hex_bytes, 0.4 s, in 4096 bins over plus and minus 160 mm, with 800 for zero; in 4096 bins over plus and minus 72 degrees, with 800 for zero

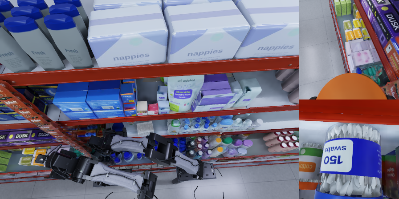R -208 894 323, 2 65 76, -100 7 -3, 86. L -440 766 116, -78 60 17, 19 -3 98, 68. Camera 980, -2 86 51, 100 2 0

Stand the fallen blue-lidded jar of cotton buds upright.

8178197D17F2817C0F0F78008008008008008004ED
